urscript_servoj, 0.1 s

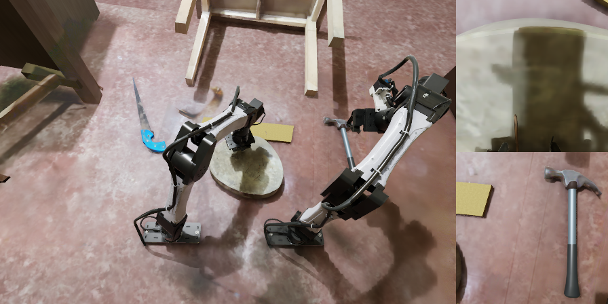R joints -41 92 112 -88 -18 -37, 281 -391 310, 49 1 -87, 1 -100 -1, 92. L joints -37 117 94 -67 1 -56, 311 -13 71, 0 0 -100, 34 -94 0, 25. Camera -162 40 915, 48 -1 -88, 2 -100 2
servoj([-0.7153, 1.5986, 1.9487, -1.5357, -0.3228, -0.6534]) # right
rq_move(0) # right
servoj([-0.6454, 2.0493, 1.6424, -1.1709, 0.0095, -0.9850]) # left
rq_move(187) # left

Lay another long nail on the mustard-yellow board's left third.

servoj([-0.6330, 2.0531, 1.6049, -1.1629, 0.0108, -0.9698]) # left
rq_move(183) # left
